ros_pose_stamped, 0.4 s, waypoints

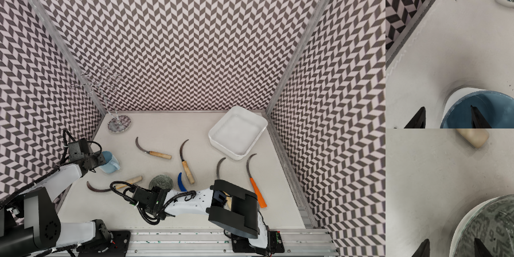R 163 131 44, 39 36 -85, 87 -44 22, 42. L 332 439 89, 55 31 -78, 50 -86 1, 45. Camera -42 -58 798, 63 1 -78, 0 -100 -1
right_pose: {position: {x: 0.1627, y: 0.1312, z: 0.0437}, orientation: {x: -0.803, y: -0.529, z: -0.272, w: 0.043}}
right_gripper: {position: 0.0417}
left_pose: {position: {x: 0.3322, y: 0.4385, z: 0.0890}, orientation: {x: -0.910, y: -0.247, z: -0.323, w: 0.085}}
left_gripper: {position: 0.0452}

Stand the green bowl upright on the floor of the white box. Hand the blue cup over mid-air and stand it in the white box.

right_pose: {position: {x: 0.1622, y: 0.1313, z: 0.0430}, orientation: {x: -0.804, y: -0.527, z: -0.271, w: 0.046}}
right_gripper: {position: 0.0403}
left_pose: {position: {x: 0.3290, y: 0.4368, z: 0.0844}, orientation: {x: -0.913, y: -0.245, z: -0.315, w: 0.083}}
left_gripper: {position: 0.0437}
